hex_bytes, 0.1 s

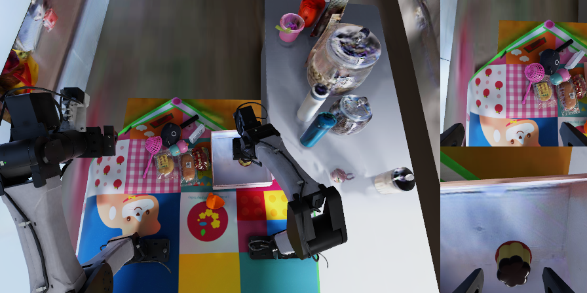R 101 825 270, 0 98 18, 100 0 1, 59. L -298 580 226, 1 87 50, 100 -2 2, 92. Camera 889, 1 94 33, 100 -1 0

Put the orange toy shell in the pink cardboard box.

75978974C7F98338335CA800800800800800800000
